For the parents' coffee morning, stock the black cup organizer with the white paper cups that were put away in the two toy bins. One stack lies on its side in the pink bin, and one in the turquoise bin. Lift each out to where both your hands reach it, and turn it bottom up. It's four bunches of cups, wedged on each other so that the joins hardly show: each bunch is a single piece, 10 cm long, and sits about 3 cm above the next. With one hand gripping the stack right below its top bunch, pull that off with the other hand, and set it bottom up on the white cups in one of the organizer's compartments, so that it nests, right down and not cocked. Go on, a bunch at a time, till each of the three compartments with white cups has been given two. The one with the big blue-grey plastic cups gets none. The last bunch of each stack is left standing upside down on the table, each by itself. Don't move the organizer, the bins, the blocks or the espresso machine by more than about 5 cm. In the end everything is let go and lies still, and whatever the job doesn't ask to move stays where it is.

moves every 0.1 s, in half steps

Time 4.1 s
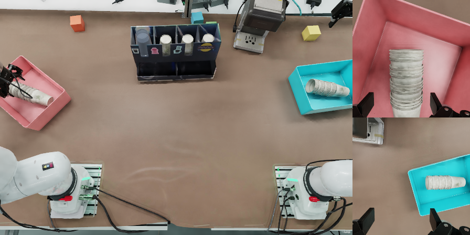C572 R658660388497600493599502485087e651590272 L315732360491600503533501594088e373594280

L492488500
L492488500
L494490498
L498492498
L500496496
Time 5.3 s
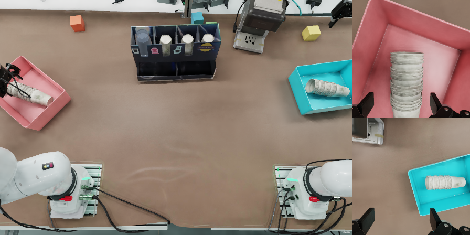C572 R658660388497600493599502485087e651590272 L314730360490599504532500595088e373594279

hold
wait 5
L504524504
L508546506500502502500
L506568508
L504586514
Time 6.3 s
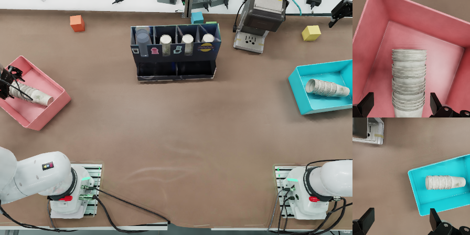C572 R658660388497600493599502485087e651590272 L315733358490599503532500595088e373594281

L498596520
L494600522
L492590524
L492580524
L490568526
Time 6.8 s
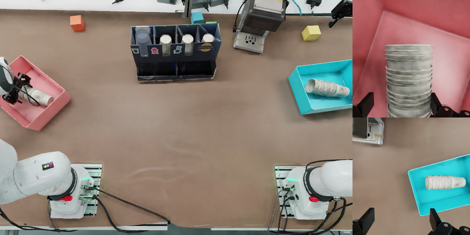C572 R658660388497600493599502485087e651590272 L315746358488599502533502594088e370598289

L488560526
L488546526
L490534524
L492524524
L494518524
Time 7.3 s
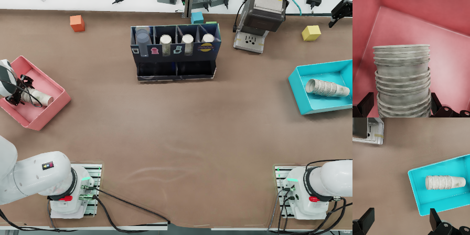C572 R658660388497600493599502485087e651590272 L315752359488599502533502594088e368601294

L494518522
L494518522
L494518518
L494516512
L496510506
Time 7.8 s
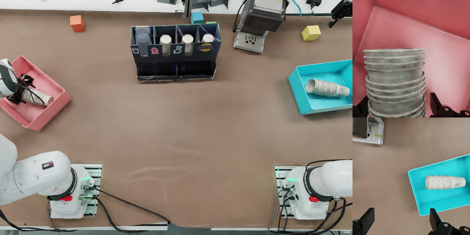C572 R658660388497600493599502485087e651590272 L314754361489599503532500595088e367603296

L498504502
hold
L502494498
L502494498
L502494498
L502494498
L502494498
L502494498
L502494498
L502494498
L502494496
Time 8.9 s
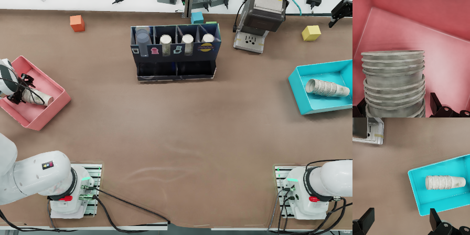C572 R658660388497600493599502485087e651590272 L313754362489599504532500595088e367603297

L502496496
L504498494
L504500494
L504502492
L504500494
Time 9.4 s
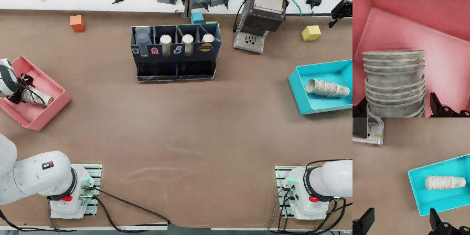C572 R658660388497600493599502485087e651590272 L314754362489599504532500595088e367603296

L502500496
hold
hold
hold
L500500500500500500460
L500500500500500500460
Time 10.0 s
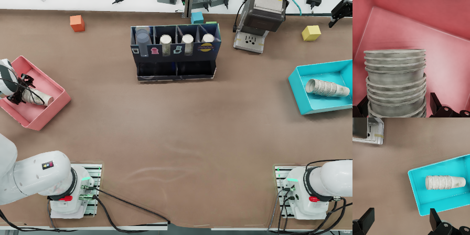C572 R658660388497600493599502485087e651590272 L314754361489599504532500595081e367603296

L500500500500500500460
L500500500500500500460
L500500500500500500460
L500500500500500500460
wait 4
L500472500
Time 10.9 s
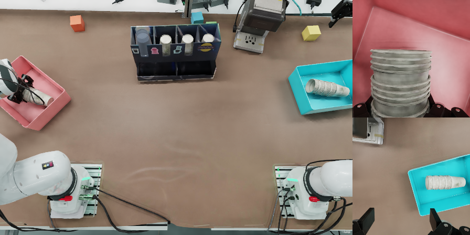C572 R658660388497600493599502485087e651590272 L314754361489599504532500595074e367602295

L500446500
L500396500500500498490
L500354500500500498490
L510324496496500488490
L518310496494500480490
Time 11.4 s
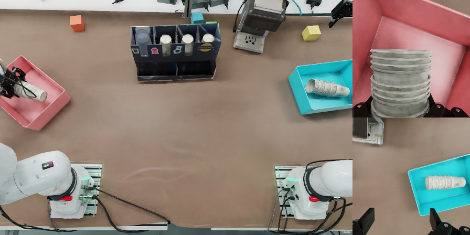C572 R658660388497600493599502485087e651590272 L316734361495600502532500595074e372596284

L540314498492500472490
L556326503492498466490
L584356503492496464490
L606382505490496462490
L632420507490496462490
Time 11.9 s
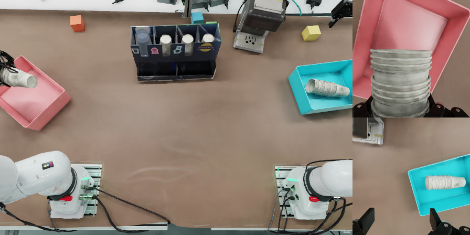C572 R658660388497600493599502485087e651590272 L332703358520598497530497595074e378590267

L650446510488496464490
L660470510488496468490
L666486506488494470490
L668494502488492472490
L670498496488490472490
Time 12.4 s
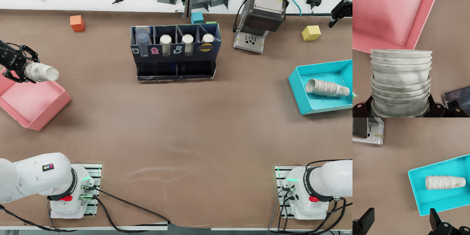C572 R658660388497600493599502485087e651590272 L365697358543590491531494595074e382589264

L670496492488490472490
L670494490486490472490
L668494490486490474490
L668496492486490474490
R474498492502496500500 L668496492486490474490
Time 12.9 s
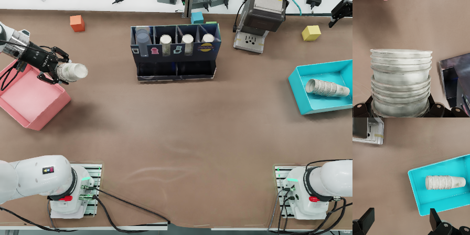C572 R658660388497600493599502486087e651590272 L399696356562577488528493596074e385589262

R446496485506490500500 L668496490484490472490
R398492471510482500500 L668498490484490472490
R360488456516478502500 L668500490484490474490
R337484442518474502500 L668502490484490474490
R327482434520474502500 L668508492484490474490
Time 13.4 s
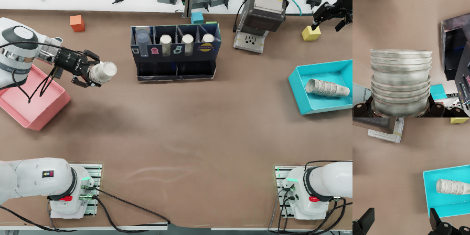C572 R640660386498600497600502497087e649589267 L430694354577562485525492596074e387589262

R327482430522474504500 L666514494484490474490
R329484432522476504500 L666518496482492474490
R333486434520476506500 L668524498484494474490
R333488436518478506500 L668528500484494474490
R335488436518478506500 L670532500486496474490
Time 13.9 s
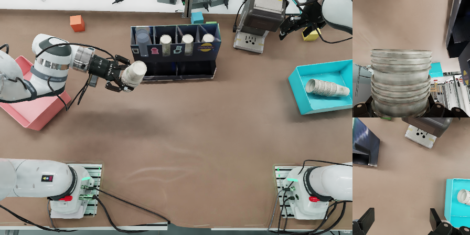C572 R603656374496599510598502519087e646588254 L467692349590541484520494598074e392590267

R335488436518478506500 L672534498484496472490
R337486434518478506500 L674534500486496472490
R339484430518478506500 L676534502486498472490
R341484426518478506500 L678536504486498472490
R343484424518476504500 L682538504484498472490
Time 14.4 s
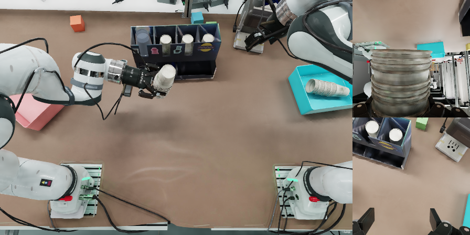C572 R570654362492598519593501536087e644588249 L499693345597520484517495598074e398594280

R347484420524472510500 L682540504484498472490
R349482420530468516500 L682544502484498472490
R357482416536464520500 L658542504486498478490
R363482406540462524500 L634542506488500482490
R381502423534466522500 L586538513490500490490
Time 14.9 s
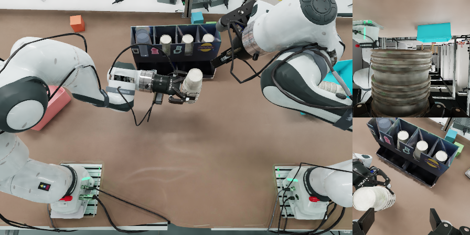C572 R538652347474590534582501557087e644589244 L527696341599502484516497599074e407602295

R397522441528470518500 L550532517492500496490
R428552485518482510500 L526526516492498500490
R446576521510490504500 L516520512494498502490
R466580538506496500500 L512518508494500502490
R474578542 L512518506494500502490
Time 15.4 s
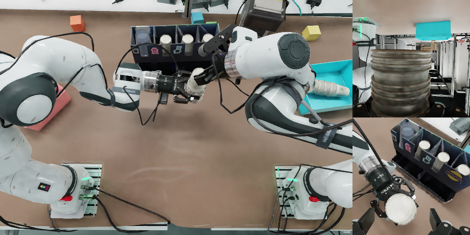C572 R526662344466585539575500566087e642589245 L530697343599499485515497599074e409606299

R480570530 L512518504494500502490
R486562518 L510514502
R492538510 L506506500
R496518506
R500502504 L498496500
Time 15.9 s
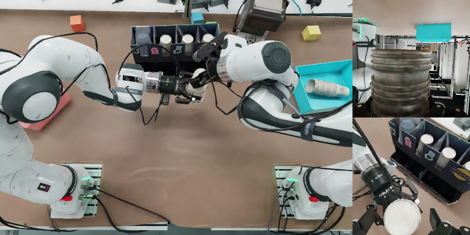C572 R523672346466586538575501566087e638589252 L532700344599500485515500599074e410607301

R500494506 L496496500
R500494506 L496496498
R502494506 L496496498
R502496504 L496496498
R502496502 L496496498
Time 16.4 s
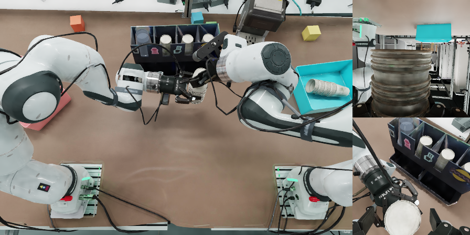C572 R523672347465585539575500566087e638589252 L532700344599500485515500599074e410607301

L496496498
L496496498
L496496498
L496498498
L496500498
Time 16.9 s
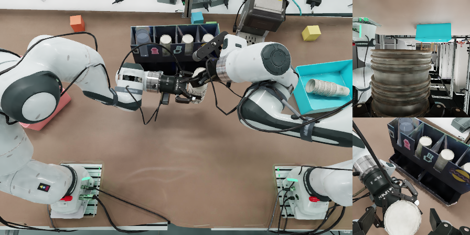C572 R523672347466585540576500565087e638589252 L532699344599500485515500599074e410607301

L496500496
L496502496
L496502496
hold
hold
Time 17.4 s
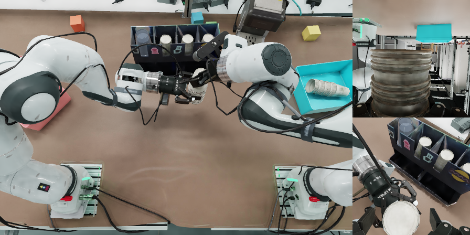C572 R523671347466585540576500565087e638589252 L531699343599500485515500599074e410607301

hold
hold
hold
R500500500500500500460
R500500500500500500460
R500500500500500500460
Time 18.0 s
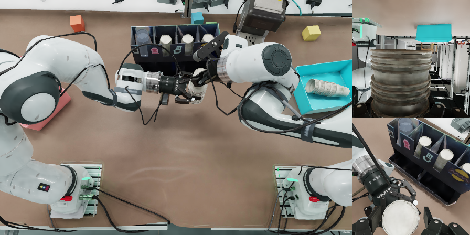C572 R524672347466585540576500565070e638589252 L531699343599500485515500599074e410607301

R500500500500500500460
R500502500500500500460
R502502502500500500460
R502502502500500500460
R502502502500500500460
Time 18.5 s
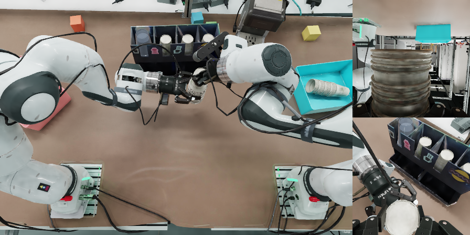C572 R523671346465585540576500565051e638589251 L531699344599500485515501599074e410607301

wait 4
R502486502
R502468502
R502436502
R502404502
R500370504 L500506498
R498342506 L496520498
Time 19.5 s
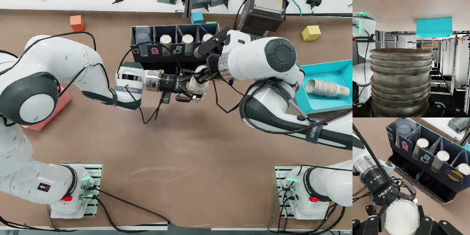C572 R525664347468585541577498564051e639589249 L532695344599497484516499599074e410606300

R490328528500496504490 L494534498498500508490
R486344540496494502490 L496530496500500508490
R477410580494492500490 L498520498
R467470620490490500490 L502512500
R454518651488490500490 L506504502
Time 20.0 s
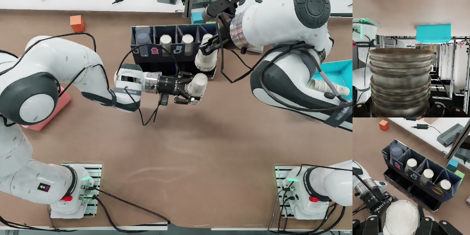C572 R527641356468584545578497562050e640589249 L531699343599500485515500599074e410606300

R444546671486490498490 L506500504
R438552679488490498490 L506498504
R436548679488488498490 L506498504
R438542675490490498490 L506498506
R442538673490490498490 L506498504
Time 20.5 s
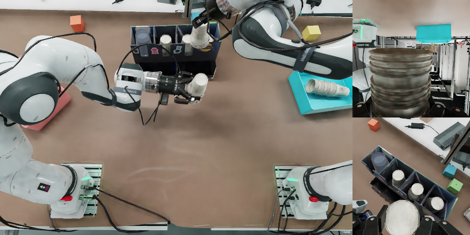C572 R523650387469586541578498562050e632594278 L531699343599501485515499599074e410606300

R444546663492490498490 L504500502
R444556651492490498490
R447576615496490502490
R449588583502492504490
R455592547506492506490
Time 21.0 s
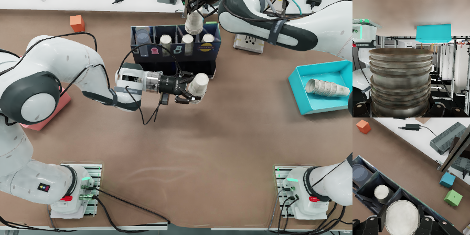C572 R519662414468587539578500563050e624609300 L531699344599501485515499599074e410607301

R464586522508492506490
R472558504506492504490
R480536494504494500490
R484516492
R486508494
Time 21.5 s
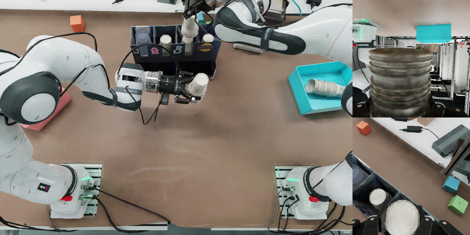C572 R517671416465584541577500564050e623611303 L531699344599501485515499599074e410607301

R486506494
R486506494
R488506494
R492506498
R496504500
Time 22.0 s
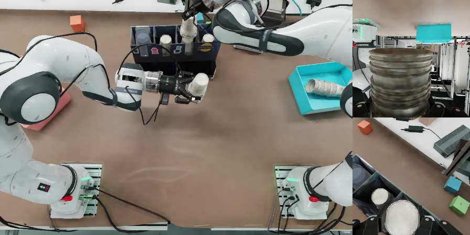C572 R515671415465585541576500565050e622612303 L531699343599501485515499599074e410607301

R498504502
R500502504
hold
hold
hold
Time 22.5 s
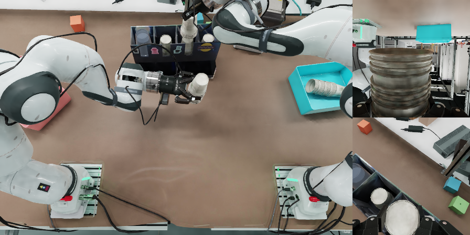C572 R516671415466585541576499565050e622612303 L531699343599501485515499599074e410607301

R496502502
R496502502
hold
hold
hold
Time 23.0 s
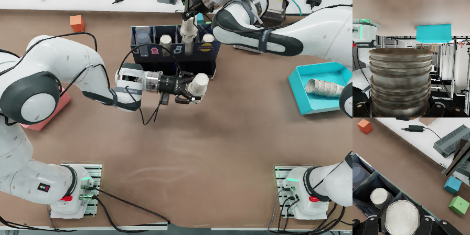C572 R516672415466585541576499565050e622612303 L531699343599501485515500599074e410607301

R498496500
R498496500
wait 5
R500518500
R502534502
R502552502
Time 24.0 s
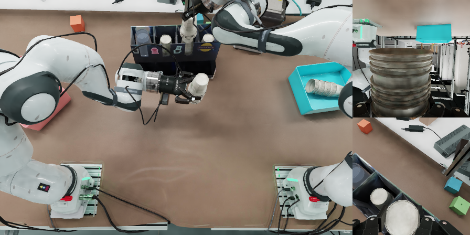C572 R515673416465585540576500565050e622612304 L531699343599501485515500599074e410607300

R504562502
R506550500
R510530498
R514512498
R516500496
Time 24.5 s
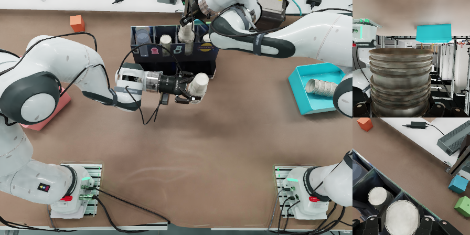C572 R514680416464585539575501566050e621615306 L531699344599501485515500599074e410607300

R516500496
R516500494
R514500494
R512498492
R508496494
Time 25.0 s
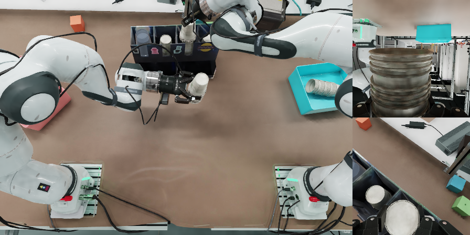C572 R515680416465585541575499566050e621614305 L531699344599501485515500599074e410607300

R504498496
hold
hold
hold
R498502502
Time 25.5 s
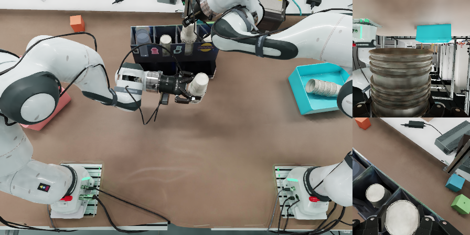C572 R516680415466585541575499566050e622613304 L531699344599501485515500599074e410607300

R498500504
R498500502
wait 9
R496516502
R496532502
R496552500
R498568498
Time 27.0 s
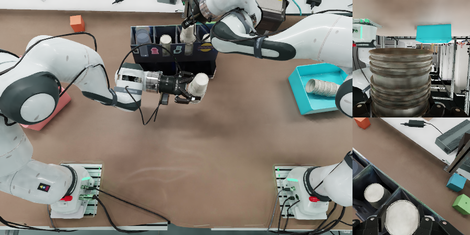C572 R515684416465584541576499566050e621614305 L531699343599501485515500599074e410607300

R500574498
R502576498
R502564498
R500554496
R500544496
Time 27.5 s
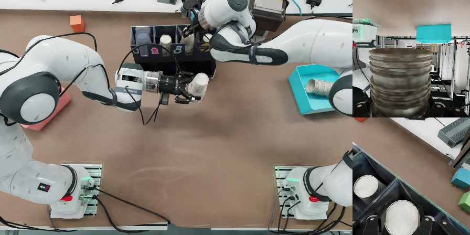C572 R516697416465585540575500566050e621617308 L531699343599501485515500599074e410607300

R500540496
R500526496
R500516496
R500510496
R500510496
R500510496
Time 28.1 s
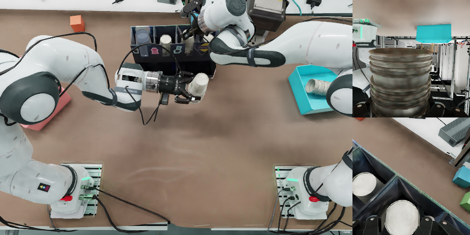C572 R515700416465584541575500566050e620618308 L531699343599501485515500599074e410607300

R502510496
R502510496
R502510496
R502510496
R502510496498500500515
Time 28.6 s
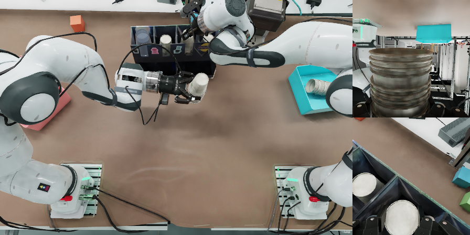C572 R515700416465584541576500566050e620618308 L531699343599501485515500599074e410607300

R502510496498500500515
R502510496498500500515
R502508496498500500509
hold
R498492502
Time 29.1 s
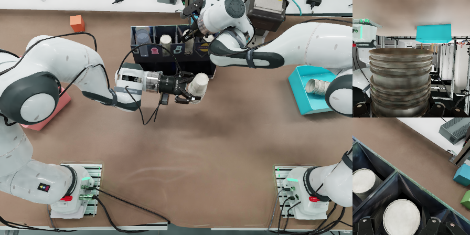C572 R516702415465585540575500566065e620618308 L531699343599501485515500599074e410607300

R498490502
R498492502
R500492500
R500492500
R500494500
R500468500
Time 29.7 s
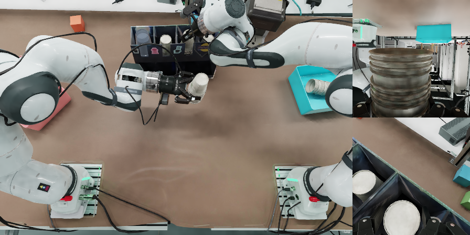C572 R516701415465584541575500566065e620617308 L531699343599501485515500599074e410607300

R502442498
R504408490
R506384480
R511376444496498496522
R517378414496496496522
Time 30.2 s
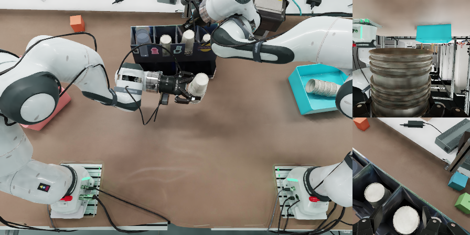C572 R515685415464583542577501564066e621613304 L531699343599501485515500599074e410607300

R523396378496494496520
R534414350496494494508
R544436330496496492500
R552448321498498492500
R556464315498500492500
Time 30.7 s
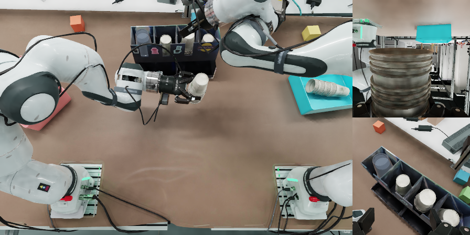C572 R515664389462583540575502566087e629598284 L531699343599501485515500599074e410607300

R560476313498502492500
R562494313498502494500
R562504315500502494500
R556528337
R550546359
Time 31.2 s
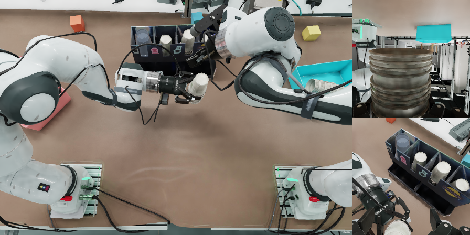C572 R521661356464585539575501566087e637589259 L531699343599501485515500599074e410607300

R539574404
R531594442
R522600474
R514598492
R508568500
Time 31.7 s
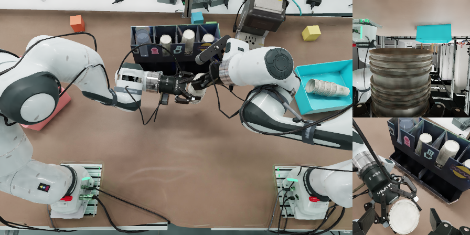C572 R525674345465585539576501565087e639589251 L531699343599501485515500599074e410607300

R502542504
R498520506
R498508506
R498506506
R498508506
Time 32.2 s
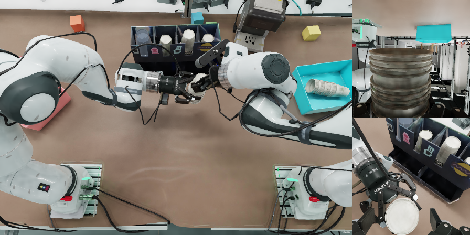C572 R525678345465585540576500565087e638589252 L531699343599501485515500599074e410607300

R498506504
R498506502
hold
hold
hold
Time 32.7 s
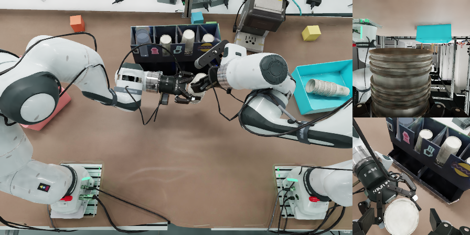C572 R525679346465585540575500566087e638589253 L531699343599501485515500599074e410607300

hold
hold
R500498500500500500460
R500498500500500500460
R500498500500500500460
R500498500500500500460
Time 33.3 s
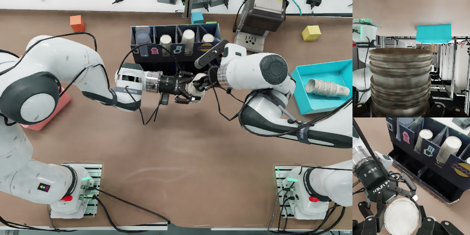C572 R525679346465585540575500566055e638589253 L531699343599501485515500599074e410607300

R500498500500500500460
R500498500498500500460
R500498500498500500460
R500498500498500500460
hold
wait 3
